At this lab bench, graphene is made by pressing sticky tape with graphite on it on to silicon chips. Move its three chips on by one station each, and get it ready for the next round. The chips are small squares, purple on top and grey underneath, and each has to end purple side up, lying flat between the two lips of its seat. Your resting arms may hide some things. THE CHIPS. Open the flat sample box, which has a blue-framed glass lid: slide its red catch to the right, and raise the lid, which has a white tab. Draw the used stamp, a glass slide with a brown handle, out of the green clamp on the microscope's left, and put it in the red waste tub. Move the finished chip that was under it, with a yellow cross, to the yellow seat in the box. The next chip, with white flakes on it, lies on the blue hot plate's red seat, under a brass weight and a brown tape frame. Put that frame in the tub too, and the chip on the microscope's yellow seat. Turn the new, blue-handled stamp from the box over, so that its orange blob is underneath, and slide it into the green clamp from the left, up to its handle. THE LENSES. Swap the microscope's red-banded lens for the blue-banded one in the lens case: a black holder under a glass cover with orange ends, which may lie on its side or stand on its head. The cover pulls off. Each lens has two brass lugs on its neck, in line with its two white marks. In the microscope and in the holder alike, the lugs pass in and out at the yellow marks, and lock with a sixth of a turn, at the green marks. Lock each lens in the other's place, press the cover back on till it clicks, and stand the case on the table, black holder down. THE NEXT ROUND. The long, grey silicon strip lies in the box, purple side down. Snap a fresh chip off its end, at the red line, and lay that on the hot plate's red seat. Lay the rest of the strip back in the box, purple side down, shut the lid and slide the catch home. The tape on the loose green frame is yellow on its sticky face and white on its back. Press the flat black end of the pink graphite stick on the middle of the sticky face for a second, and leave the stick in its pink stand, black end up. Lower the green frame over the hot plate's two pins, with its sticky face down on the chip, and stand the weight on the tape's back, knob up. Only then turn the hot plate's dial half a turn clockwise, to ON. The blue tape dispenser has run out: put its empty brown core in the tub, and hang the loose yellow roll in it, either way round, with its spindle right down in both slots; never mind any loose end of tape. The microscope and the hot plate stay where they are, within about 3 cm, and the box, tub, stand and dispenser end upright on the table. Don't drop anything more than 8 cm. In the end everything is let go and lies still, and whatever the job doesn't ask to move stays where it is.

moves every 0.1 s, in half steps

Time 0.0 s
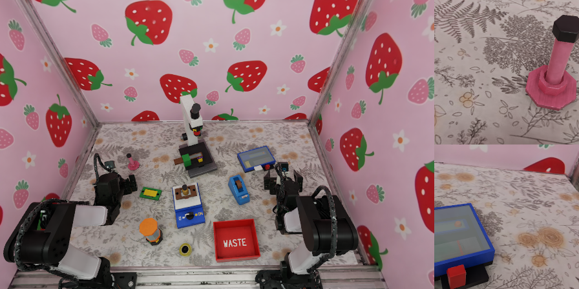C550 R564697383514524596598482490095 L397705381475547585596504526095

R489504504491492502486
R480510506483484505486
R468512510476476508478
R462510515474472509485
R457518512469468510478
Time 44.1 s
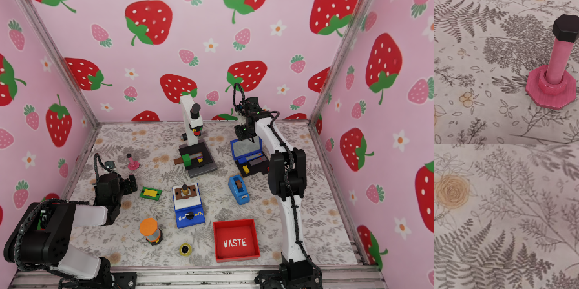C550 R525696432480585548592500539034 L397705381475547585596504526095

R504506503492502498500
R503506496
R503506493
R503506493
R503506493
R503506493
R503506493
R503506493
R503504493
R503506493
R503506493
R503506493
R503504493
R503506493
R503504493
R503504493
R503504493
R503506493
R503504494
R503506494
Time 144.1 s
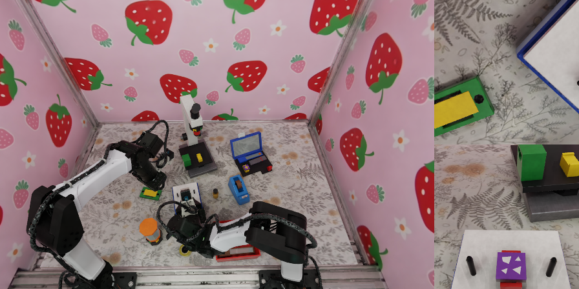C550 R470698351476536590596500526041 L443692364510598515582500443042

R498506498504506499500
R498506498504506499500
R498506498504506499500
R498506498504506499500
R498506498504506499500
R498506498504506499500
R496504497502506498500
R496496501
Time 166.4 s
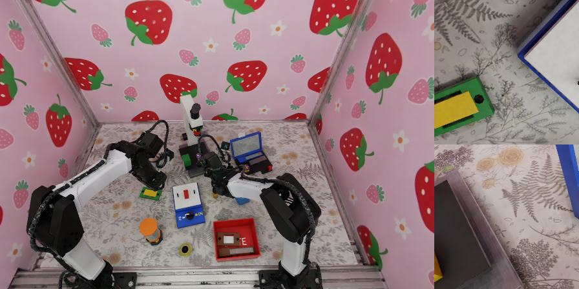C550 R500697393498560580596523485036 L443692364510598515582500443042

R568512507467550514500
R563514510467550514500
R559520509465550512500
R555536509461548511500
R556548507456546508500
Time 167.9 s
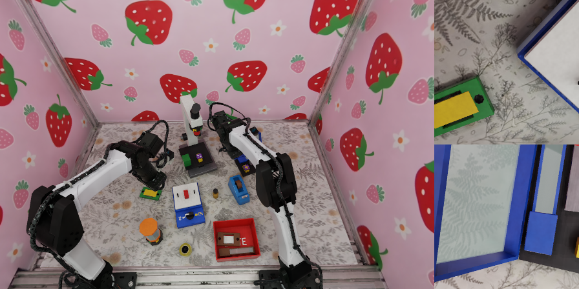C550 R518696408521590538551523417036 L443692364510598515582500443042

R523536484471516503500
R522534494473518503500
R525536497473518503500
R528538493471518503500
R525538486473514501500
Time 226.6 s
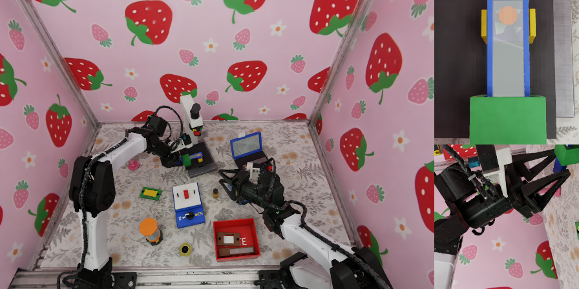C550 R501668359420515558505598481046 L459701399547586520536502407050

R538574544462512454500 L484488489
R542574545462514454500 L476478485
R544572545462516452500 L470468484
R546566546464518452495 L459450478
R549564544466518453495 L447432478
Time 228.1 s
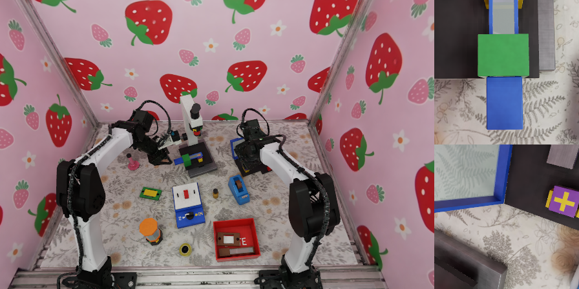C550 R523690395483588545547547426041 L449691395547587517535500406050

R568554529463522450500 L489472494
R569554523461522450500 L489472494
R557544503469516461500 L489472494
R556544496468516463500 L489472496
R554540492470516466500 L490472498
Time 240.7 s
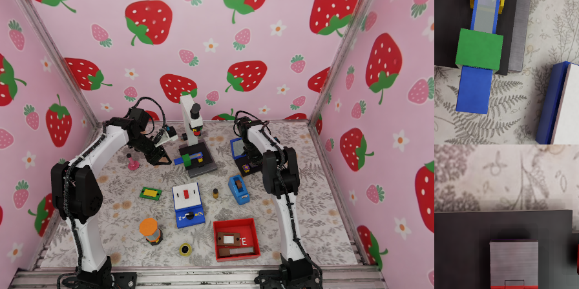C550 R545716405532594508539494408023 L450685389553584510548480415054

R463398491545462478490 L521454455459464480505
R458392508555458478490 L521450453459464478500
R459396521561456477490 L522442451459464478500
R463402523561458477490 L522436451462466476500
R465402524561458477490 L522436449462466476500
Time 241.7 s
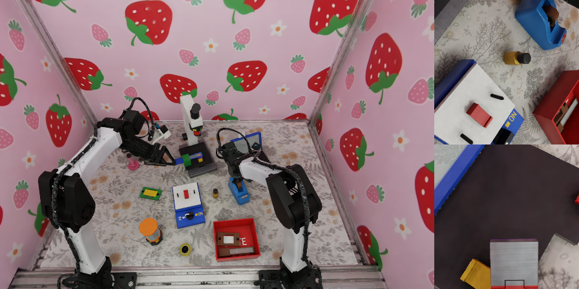C550 R531707392534575557583505444023 L456673374570571498565434463063

R456386516565462482490 L522448451459466478500
R453384513564462484490 L523448454459466478500
R451382513564462486490 L524448458461466478500
R446384506561460487490 L524450458459466478500
R443384499561458489490 L522450459462466476500
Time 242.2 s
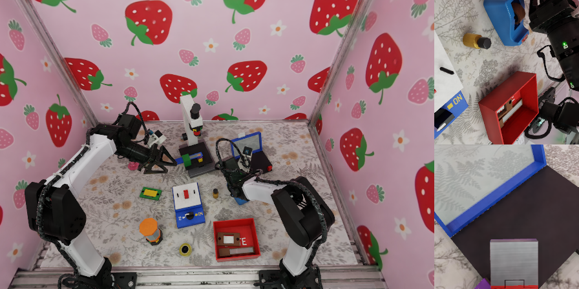C550 R526702389524557579595501470023 L459666366579562497562421495064

R440386495559458489490 L522450461462466476500
R438386492559458491490 L521450463462466476500
R438384492558456493490 L523448466462466476500
R442380493560458495490 L523450466462466476500
R443374491562458498490 L522450468461466478500
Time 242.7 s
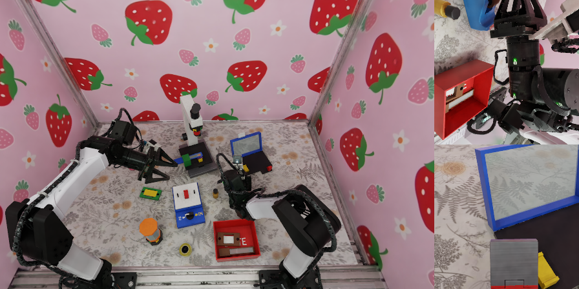C550 R519699384506540591599490498023 L462660358586552501549417528064

R439370486561456500490 L522450470461466478500
R438368482561454500490 L522450472462466476500
R441366480561454500490 L516462483473476483500
R439366476563454500490 L509470494484484489500
R442368475561454500490 L507478505495492493500
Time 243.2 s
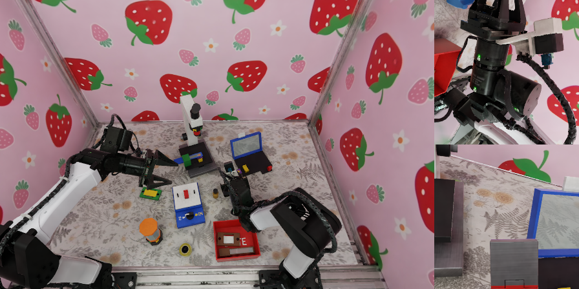C550 R511693381483524596595477523023 L465655353590544507535421550064

R444372471561454500490 L505488505499496496500
R445376467559454499490 L504490501
R448382466559454499490 L502492498
R448388462557454499490 L502492498
R451392460556454496490 L502492498
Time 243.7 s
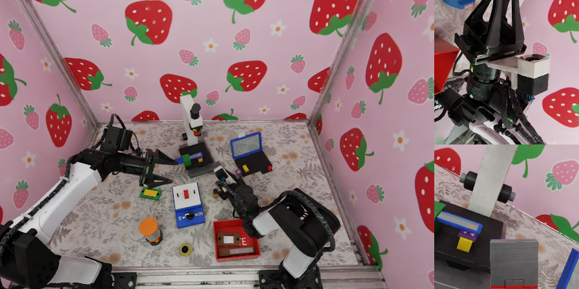C550 R501685376457508590582462543023 L465654354590543507534421551064

R455394459556454496490 L502490498
R457394457556454494490 L502492498
R458396455554454494490 L502492498
R456400451554454494490 L502490498
R457400449554454494490 L502492498
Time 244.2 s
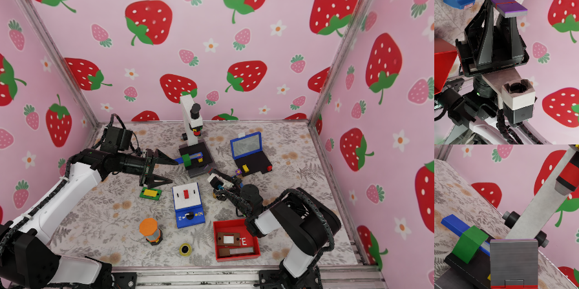C550 R494681370433501575562446556023 L465654354590543507534421551064

R459394449556454494490 L502492498
R460392452556456496490 L502492498
R466388457553460500490 L502492498
R469394461548466503490 L502492498
R481408470540476506490 L503492496
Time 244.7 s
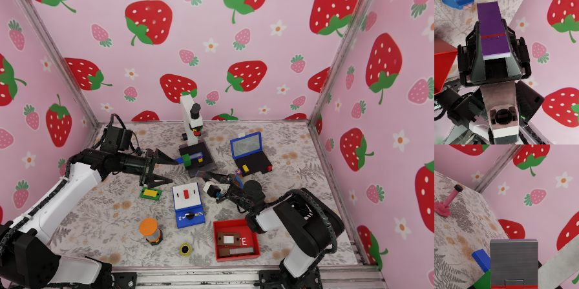C550 R487676364417496555542432559023 L465654354590543507534421551064

R485416473535480507490 L503492496
R488418475533484506490 L501494496
R488414477533484506490 L500496498
R488412479535484507490
R490412480535484507490
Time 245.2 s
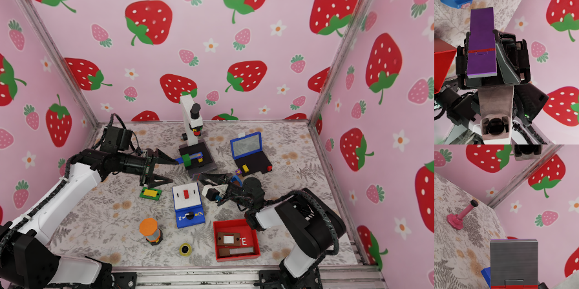C550 R484674362411497545533426559023 L465654354590543508534420550064

R492416480531486508490
R497420483529492510490
R500422488526496511490
R502424490524498513490
R502424492524500515490
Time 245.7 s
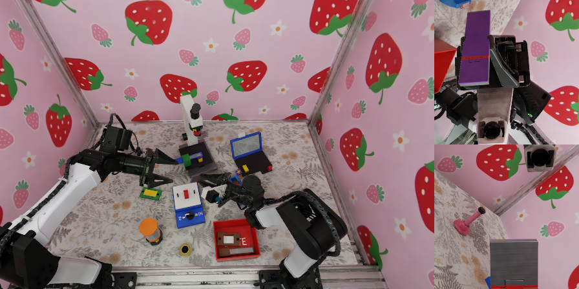C550 R483674360409498540528424558023 L465653354590543508533420550064

R503422494524500515490
R503420494524500515490
R503420494524500515490
R503422494524500515490
R503422494524502515490
R503422494524502515490
R505422495523502517490
R503422494523502517490
R503422494523502517490
R503422493523500517490
R503422493523500517490
R503422493523500517490
R505422495523502517490
R505422495523502517490
R503422494523502517490
R505422495523502517490
R503422494523502517490
R503422494523502517490
R503422494523500517490
R503422493523500517490
R503422493523500517490
R505422495523502517490
R505422495523502517490
R505422495523502517490
R505422495523502517490
R507392487532502522490
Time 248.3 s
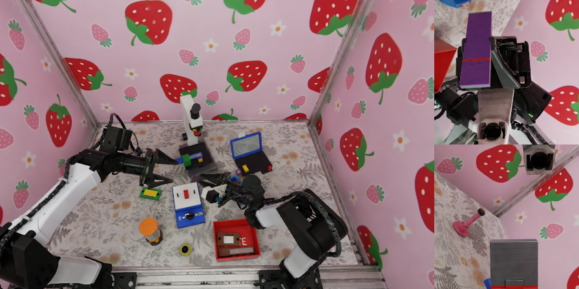C550 R483674360408497540528423558023 L465653353590543508533420550064

R510366480539500528490
R508386481534500525490
R503424486523500517490
R499472494509500508490
R498492500502500502490
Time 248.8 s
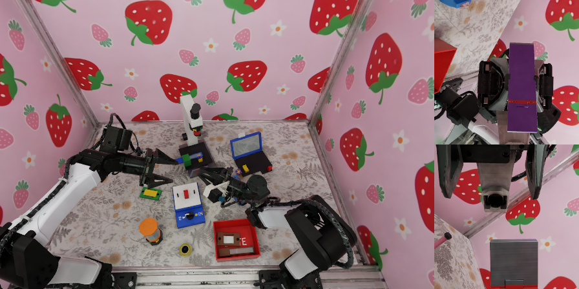C550 R484660359409483539535419547023 L465653353590543508533420550064

R498500502498500500490
R496506501
R495510503496500499490
R495514503494500497490
R495514503
R497514504494500497490
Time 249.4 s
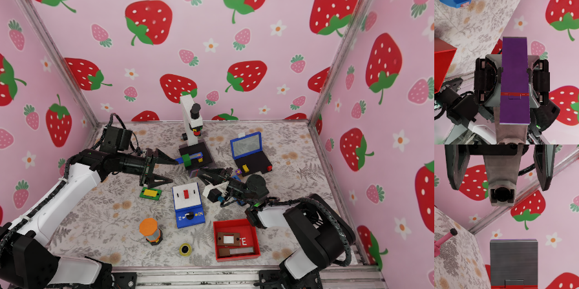C550 R484663359409486539533419549023 L465653353590543508533420550064

R497512504
R498506502
hold
hold
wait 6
L518506501498502498500
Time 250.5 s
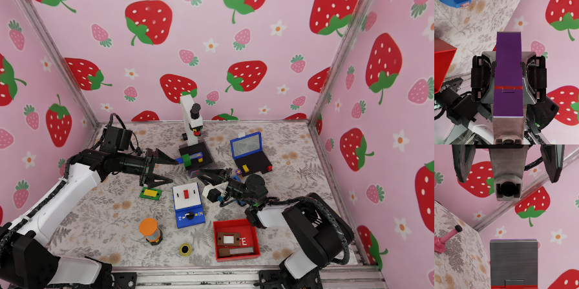C550 R483664359409488539532420550023 L466653353590542508533420550064

L534512502499504496500
L548518505497506495500
L549518511497504495500
L535516517
L529518518
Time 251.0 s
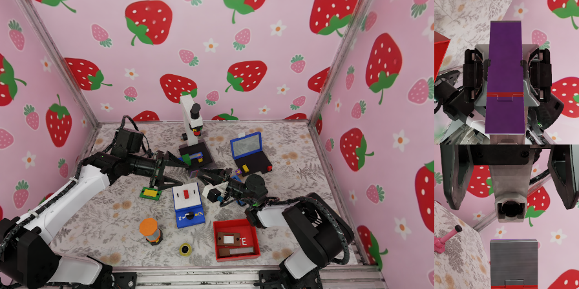C550 R483664359409488539532420550023 L474655352592539502533420549064

L525518517
L519518518
L517520518
L515520519
L517522518
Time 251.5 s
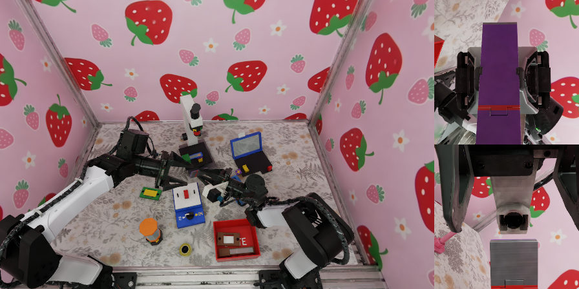C550 R483664359409488539532420550023 L477656352592538502532419549064

L515522517
L513522517499496504493
L515522517499496504493
L513520515499496504487
L510520514497496504491
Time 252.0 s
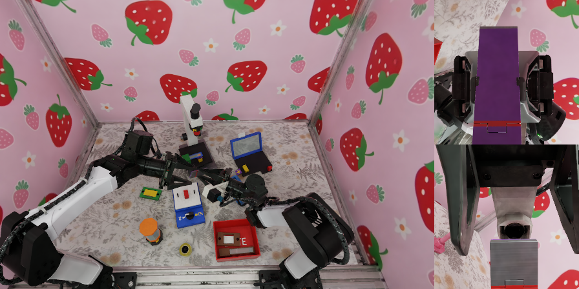C550 R483664359409488539532420550023 L480657352592538502533419549051

L503518515499496504495
L501516515
L501516515
L501516515
L501516515
L501518515
L501516515
L502514513
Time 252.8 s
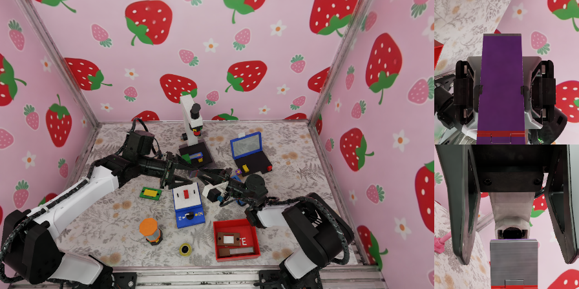C550 R483664360409488539533420550023 L480658353592539502533420549049

L500510510
L500508508
L500508508
L500508508
L500508508
L500508508
L501508506
L499504504
hold
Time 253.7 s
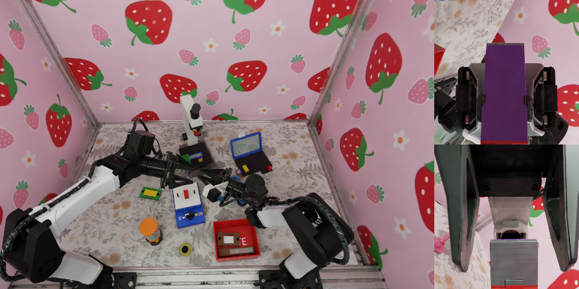C550 R483664360409488539533420550023 L480659354592540503533420550049

hold
hold
L500500502500500500460
L500500502500500500460
L500500502500500500472
L500500502500500500478
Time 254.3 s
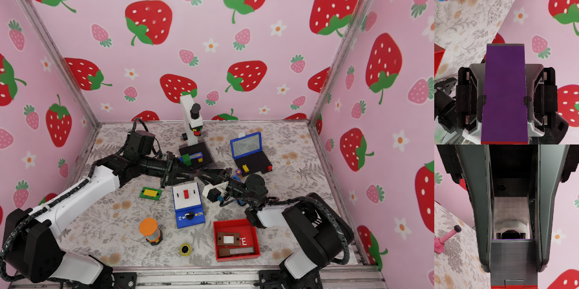C550 R483664360409488539533420550023 L480659354592540503533420550023

L500500500500500500478
L500500500500500500478
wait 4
L497500504495510493490
L493500505492518488490
L495498503487528481490
R499496496 L494496499488534479490
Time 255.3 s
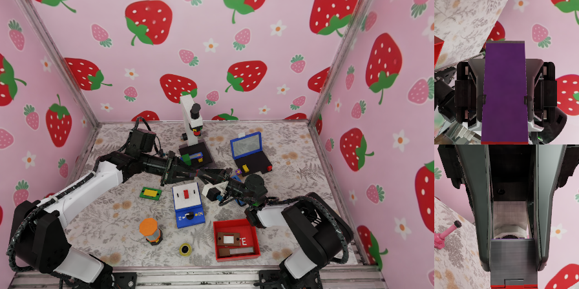C550 R484665361410489541533420551023 L480660355594535494533420551023

R499492494 L493492495488536477490
R499492494 L491492492488536477490
R499492494 L490492490488536477490
R498492491 L490492490486536477490
R500494492504494501490 L485488483489526482490
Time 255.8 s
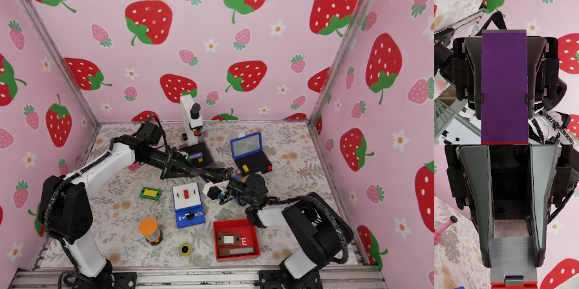C550 R485665362411489544535421550023 L480660357593522472534420549023

R502498490504492501490 L480484476492514488490
R498498487504490501490 L479484472495506493490
R503500493504494503490 L478478477494502497490
R508502500 L477476483494500497490
R511504504 L478476488492500498490
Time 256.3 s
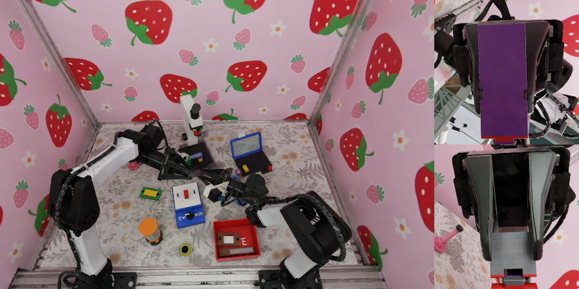C550 R484665360409487538532420550023 L478659355592519467534418546023

R513506505 L483480491490498498490
R510508502 L491482492492500498490
R506514499 L493486493492500498490
R504516499 L493486493492500498490
R504518499494500497490 L494486497492498498490
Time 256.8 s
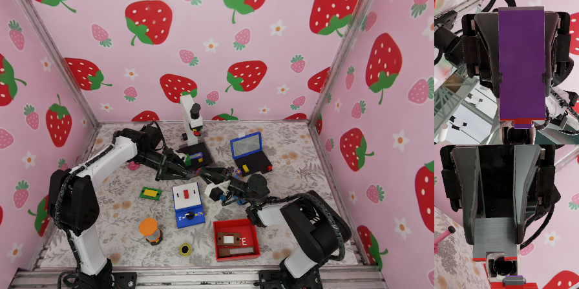C550 R485664361409485539534419548023 L477659354592519467534418546023

R504518499495500495490 L496486497492498498490
R504518499495500495490 L496486499492498498490
R504518499495500495490 L494486497492498498490
R504518499494500497490 L494486497492498498490
R504518499494500497490 L494486497492498498490
R504518499495500495490 L494486497492498498490
R504518499495500495490 L494486497492498498490
R504518499494500497490 L494486497492498498490
R504518499494500497490 L496486497492498498490
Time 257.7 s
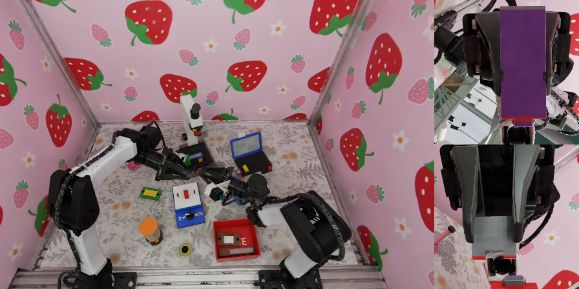C550 R485664361409485539534419548023 L477659354592519467534419547023

R504518499494500497490 L496486497494498497490
R504518499494500497490 L498486498
R504518499494500497490 L498486498
R502518498494500497490 L498486498
R500514498 L498486498
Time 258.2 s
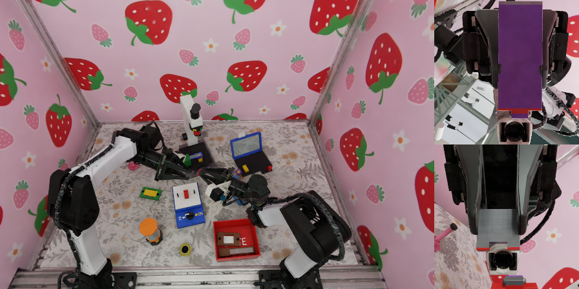C550 R485665361409486540534420549023 L476659354592519467534420549023

R500510500 L499486496
R500508500 L501486496
R500508500 L501486496
R500508500 L501486496
R500508500 L501486496
R500508500 L501486496
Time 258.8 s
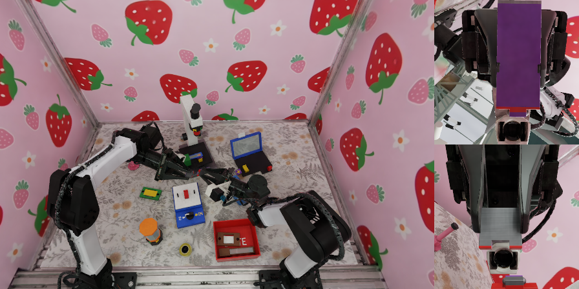C550 R485665361409486539534420549023 L476659354592519467534420550023

R498506500 L499488496
R500504500 L499488496
L499490496
L499490496
L499490496
R522506492 L486504489504500501490
R544508484 L473518481506500503490
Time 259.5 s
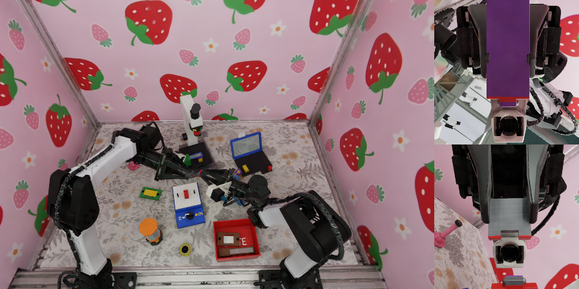C550 R487668361409489540533421552023 L476659354593518467533420549023

R565504498502508500490 L476524479512496512490
R573482514507514503490 L481528480518496522490
R559470520511514504490 L493520484524496525490
R558470527511516504490 L499520496527494528490
R559474534511518504490 L500530502525492531490
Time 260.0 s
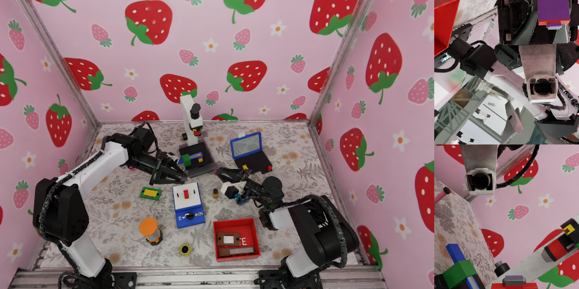C550 R501670366414490551538421549023 L472661351592530473539419543023

R565476543510522502490 L502538502522492533490
R542478526508516502490 L501542504527490538490
R517480509508506502490 L499544506531488541490
R500480500508500502490 L499544506534486543490
R498480498508500502490 L496544509538484546490
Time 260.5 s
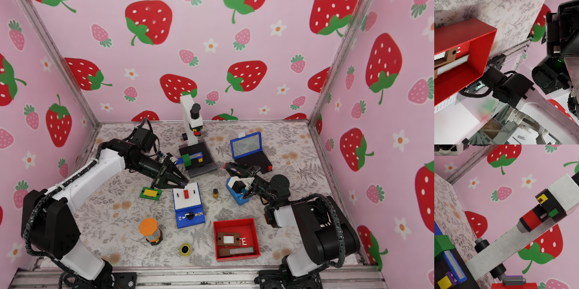C550 R508669370419490558542421545023 L473667350584551482554423534023

R498480498508500502490 L495546513538484546490
R498480498508500502490 L495548517538482546490
R498480498508500502490 L492548521540482546490
R498480498508500502490 L490546522540480546490
R498480498508500502490 L489542524542480547490
